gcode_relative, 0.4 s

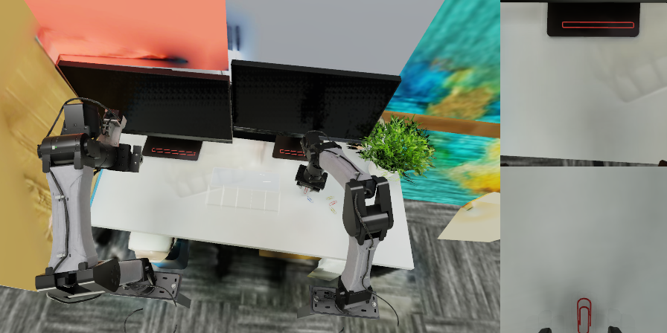R 376 -196 26, 2 1 -100, -28 -96 -1, 36. L 275 359 305, 48 2 -88, 0 -100 -2, 91. Camera -107 -3 966, 51 2 -86, 8 -100 2

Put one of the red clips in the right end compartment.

T1 G91 G1 X-1.7 Y-1.1 Z-7.8 A-0.3 B1.1 C0.0 S35.5
T2 G91 G1 X0.0 Y0.0 Z0.0 A0.0 B0.0 C0.0 S91.6
